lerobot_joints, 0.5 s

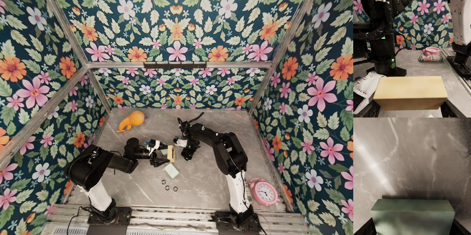R joints 32 122 88 -55 -3 -32, 338 -88 21, -1 6 -100, 89 -45 -4, 82. L joints -22 101 29 66 66 4, 263 34 154, 4 -100 -5, -100 -4 3, 76. Camera -103 -46 853, 67 5 -74, 4 -100 -3
{"right_j1.pos": 31.5, "right_j2.pos": 122.1, "right_j3.pos": 88.1, "right_j4.pos": -54.9, "right_j5.pos": -2.9, "right_j6.pos": -31.5, "right_grip.pos": 88, "left_j1.pos": -22.1, "left_j2.pos": 101.1, "left_j3.pos": 28.6, "left_j4.pos": 66.0, "left_j5.pos": 65.8, "left_j6.pos": 4.2, "left_grip.pos": 82}

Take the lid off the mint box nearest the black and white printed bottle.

{"right_j1.pos": 31.4, "right_j2.pos": 122.3, "right_j3.pos": 87.5, "right_j4.pos": -57.1, "right_j5.pos": -2.7, "right_j6.pos": -32.1, "right_grip.pos": 85, "left_j1.pos": -22.1, "left_j2.pos": 101.1, "left_j3.pos": 28.6, "left_j4.pos": 66.1, "left_j5.pos": 65.8, "left_j6.pos": 4.2, "left_grip.pos": 80}
